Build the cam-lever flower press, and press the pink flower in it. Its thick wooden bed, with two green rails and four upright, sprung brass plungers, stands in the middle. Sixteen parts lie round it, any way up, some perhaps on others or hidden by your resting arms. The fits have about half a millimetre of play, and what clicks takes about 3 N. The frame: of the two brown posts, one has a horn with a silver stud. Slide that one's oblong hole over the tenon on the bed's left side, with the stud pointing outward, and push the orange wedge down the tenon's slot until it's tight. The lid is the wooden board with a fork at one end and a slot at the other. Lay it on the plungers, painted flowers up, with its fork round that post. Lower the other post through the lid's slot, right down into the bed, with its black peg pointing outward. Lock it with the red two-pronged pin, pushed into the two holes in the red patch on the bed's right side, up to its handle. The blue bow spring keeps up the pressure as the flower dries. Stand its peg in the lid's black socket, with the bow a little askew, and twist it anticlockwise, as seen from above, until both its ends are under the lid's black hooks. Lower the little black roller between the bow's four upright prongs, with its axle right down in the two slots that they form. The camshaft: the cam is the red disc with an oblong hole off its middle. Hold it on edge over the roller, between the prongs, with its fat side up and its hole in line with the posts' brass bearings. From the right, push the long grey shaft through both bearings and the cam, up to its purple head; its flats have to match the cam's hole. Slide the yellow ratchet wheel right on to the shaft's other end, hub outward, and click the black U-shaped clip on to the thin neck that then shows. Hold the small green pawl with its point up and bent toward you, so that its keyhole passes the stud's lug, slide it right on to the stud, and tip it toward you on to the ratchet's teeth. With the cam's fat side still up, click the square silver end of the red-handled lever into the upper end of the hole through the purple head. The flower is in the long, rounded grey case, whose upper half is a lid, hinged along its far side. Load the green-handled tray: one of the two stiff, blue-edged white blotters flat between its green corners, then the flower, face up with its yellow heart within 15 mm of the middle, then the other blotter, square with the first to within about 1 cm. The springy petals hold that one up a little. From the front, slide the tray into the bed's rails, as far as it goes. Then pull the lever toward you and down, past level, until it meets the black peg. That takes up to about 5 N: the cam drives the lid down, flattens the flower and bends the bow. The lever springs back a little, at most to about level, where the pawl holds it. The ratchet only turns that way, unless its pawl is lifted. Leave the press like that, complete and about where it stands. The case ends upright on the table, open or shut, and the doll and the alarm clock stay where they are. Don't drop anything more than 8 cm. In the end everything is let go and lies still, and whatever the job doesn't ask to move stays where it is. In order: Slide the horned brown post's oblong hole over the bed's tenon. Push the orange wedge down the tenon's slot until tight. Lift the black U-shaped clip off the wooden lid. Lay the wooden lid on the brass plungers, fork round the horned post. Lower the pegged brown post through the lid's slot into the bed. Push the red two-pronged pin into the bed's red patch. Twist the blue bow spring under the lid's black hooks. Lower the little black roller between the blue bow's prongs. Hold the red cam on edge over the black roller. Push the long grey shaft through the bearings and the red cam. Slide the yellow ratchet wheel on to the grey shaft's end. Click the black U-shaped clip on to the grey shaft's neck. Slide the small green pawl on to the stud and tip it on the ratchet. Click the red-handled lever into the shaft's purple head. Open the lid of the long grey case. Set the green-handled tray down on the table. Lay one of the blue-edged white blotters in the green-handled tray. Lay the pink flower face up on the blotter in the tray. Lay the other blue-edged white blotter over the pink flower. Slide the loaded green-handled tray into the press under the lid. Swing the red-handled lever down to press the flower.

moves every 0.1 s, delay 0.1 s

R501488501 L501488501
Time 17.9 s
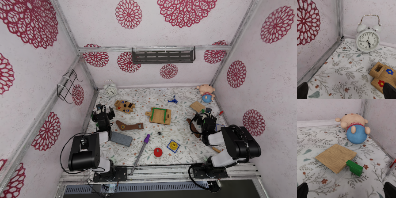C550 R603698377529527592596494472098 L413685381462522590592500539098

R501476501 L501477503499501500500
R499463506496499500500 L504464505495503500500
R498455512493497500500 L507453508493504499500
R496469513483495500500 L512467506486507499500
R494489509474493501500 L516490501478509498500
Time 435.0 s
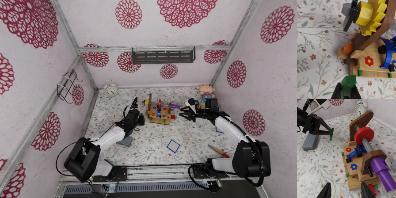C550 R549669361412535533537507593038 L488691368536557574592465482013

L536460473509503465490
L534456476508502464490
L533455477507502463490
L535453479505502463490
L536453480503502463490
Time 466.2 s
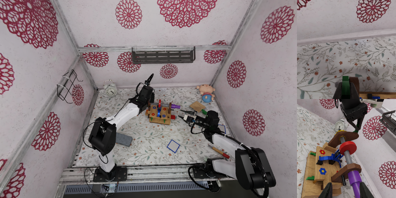C550 R549671361417511555536435567034 L499666403518544588598497482010

L498501495520500499492
L498501494520500498492
L498501494521501498492
L498502494521501498492
L498502495521500499492
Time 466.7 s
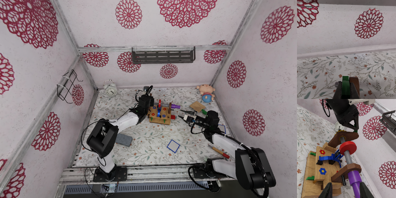C550 R549671361417511555536435567034 L499667401519519596598496481010

L498502496519500499492
L498502495517500499492
L498501496512500500492
L498500497507500501492
L498500498503500502492
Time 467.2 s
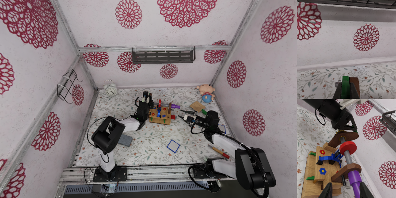C550 R549671361417511555536435567034 L499668400519501598598497481010

L499500498
L498500498
L498500498
L498500498
L498500498
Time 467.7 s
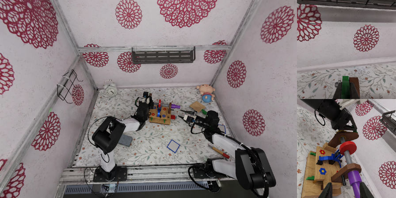C550 R549671361417511555536435567034 L499668400519501598598499481010

hold
hold
hold
hold
R503502503496503501512 L499500500500500500526
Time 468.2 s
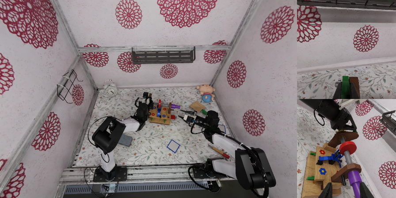C550 R549671361417511555536435567034 L499668400519500598598499481010

R507504506493506502512 L499500500500500500526
R512508509487509504507 L500500500500500500519
R516511511482511506500
R519514511478513508500
R520514512476514509500
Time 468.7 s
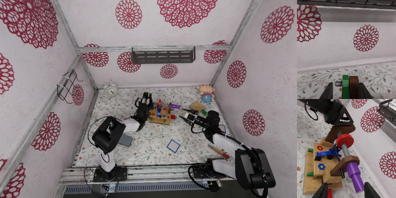C550 R554674363423515561545445570046 L499668400520500598598499480034

R521513511476515510500 L498499489
R521512511476515510500 L496499478
R522511510477516511500 L494498469
R522511510477516511500 L494489465
R522512508478516511500 L494485477503499498500
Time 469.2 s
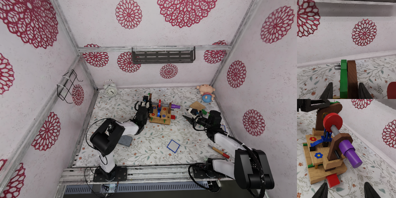C550 R562680367433525570564472571046 L499672391522504597598501478034

R522512507478517511500 L494485489503498497500
R522512506479517512500 L495487498502498498500
R522512505479517512500 L496491499501498498500
R523511504480518512500 L496492499501498498500
R523511504480518512500 L496492499501498498500
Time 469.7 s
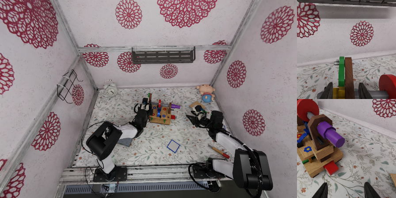C550 R571685369445536575580498559046 L498669389522502597597500478034

R523511502480518512500 L496493500
R523511501481518512500 L497496500
R522511499481518512500
R522512498481519512500
R522512496482519512500
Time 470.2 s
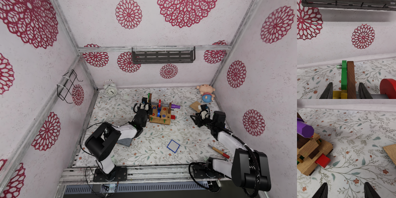C550 R580691368457548577590521537046 L497667389521500598598499479034

R522511496482520512500
R522511494483520512500
R522509494483520512500
R522509492484520512500
R521509492484521512500
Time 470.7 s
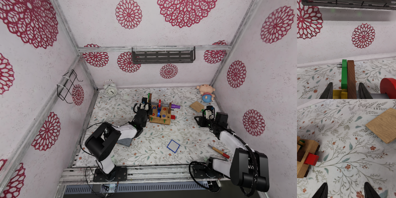C550 R588696366469559575592539507046 L497668389521501598598499479034

R520510490484521512500
R519509489485521511500
R520508488485522511500
R520508487485522511500
R520507486486522511500
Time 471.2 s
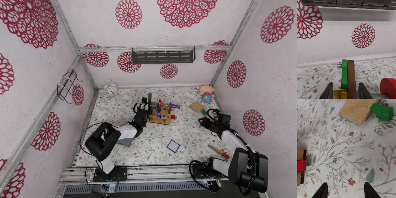C550 R596701362480570569583549474046 L497668389521501598598499479034

R519508485486522510500
R517508483486522510500
R517507483486522510500
R517506482486523510500
R517506481486523509500
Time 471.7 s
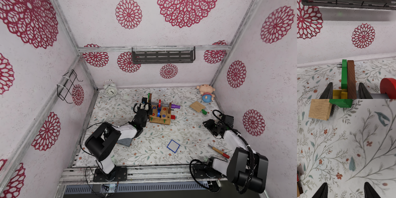C550 R604705356490579560565551444046 L497668389521501598598499479034

R515507479486524509500
R515507477486524509500
R514506476486524509500
R514504476486524508500
R512504476486524508500
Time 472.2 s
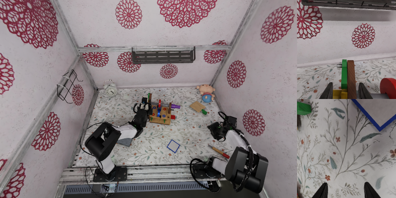C550 R610708348497587549539546421046 L497668389521501598598499479034

R512504474486525507500
R511504472486525507500
R510504471486525507500
R509502470486525507500
R508501470486525506500
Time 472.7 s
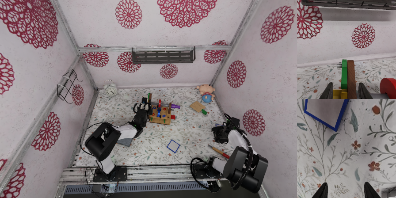C550 R614710339502594535509535407046 L497668389521501598598499479034

R507500469486525506500
R506500468486525505500
R505500466485526505500
R504499465485526505500
R503498464484526505500
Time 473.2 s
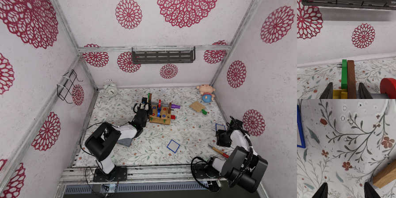C550 R618711330505598521477521405046 L497668389521501598598499479034

R502497466485524504500
R499497472487518503500
R498497475489515503500
R498496477490514502500
R499495478490513502500
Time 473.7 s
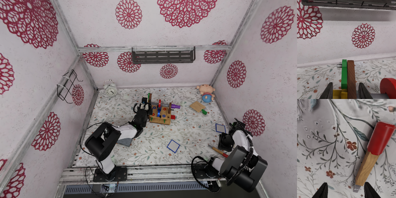C550 R619712322505600509454510412046 L497668389521501598598499479034

R499495480491511502500
R499495483492508502500
R498496483492508501500
R497496483492508501500
R497495483491508502500
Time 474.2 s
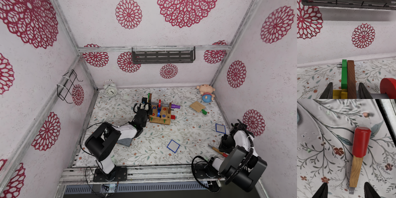C550 R620711318505600503444505417046 L497668389521501598598499479034

R497495484492507502500
R498496487493504501500
R497497489494502501500
R497497490494501501500
R497497491495501502500
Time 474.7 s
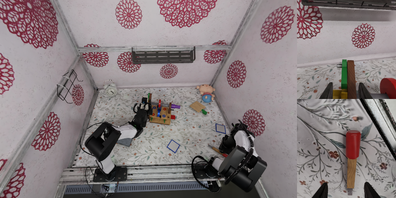C550 R620711316505600501440503420046 L497668389521501598598499479034

R497497491495501502500
R497498493496500501500
R498499494497500501500
R498500496
hold
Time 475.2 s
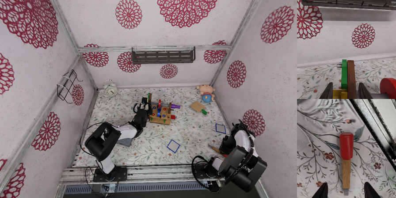C550 R619710314503600497439499420046 L497668389521501598598499479034

hold
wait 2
R501506502
R502512502
R502512502
R501515501
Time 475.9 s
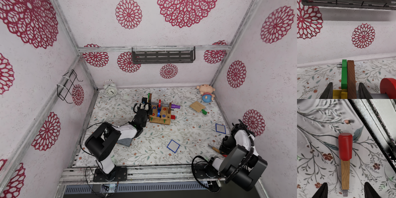C550 R620711314503600496439499420046 L497668389521501598598499479034

R500516499
R500517499
R500513499
R501512500
R500512500
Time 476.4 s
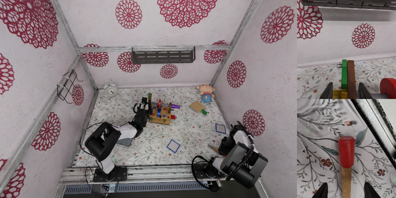C550 R620715315503600497439499421046 L497668389521501598598499479034

R499514498
R499515498
R499512498
R500509499
R499506499
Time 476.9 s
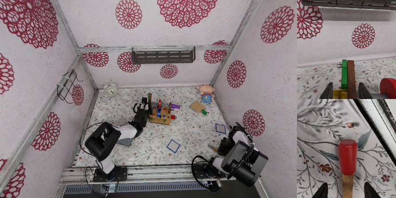C550 R620718315503600497439499421046 L497668389521501598598499479034

R499506498
R498506498
R498506497
R498504498
R499502499
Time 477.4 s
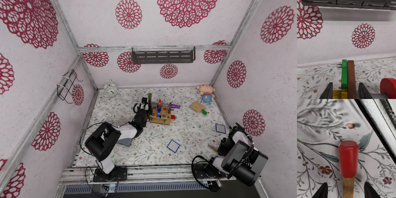C550 R620719314503600496439499421046 L497668389521501598598499479034

hold
hold
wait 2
R499503499
R499506499
R500509498
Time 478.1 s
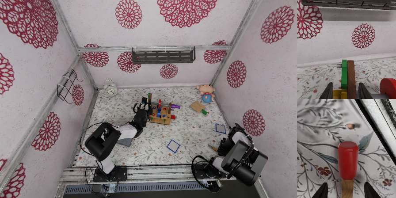C550 R620720314503600496439499420046 L497668389521501598598499479034

R501507500
R502504501
R502501502
R501500502
hold
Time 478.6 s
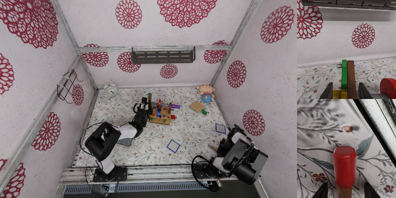C550 R620722314503600496439499420046 L497668389521501598598499479034

hold
hold
R500500500500500499460
R500500500500500499460
R500499500500500500474
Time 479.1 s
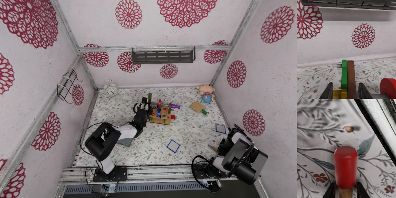C550 R620722314503600496439499420014 L497668389521501598598499479034

R501499500500500500488
R501499500500500499488
R500499500500500499488
hold
hold
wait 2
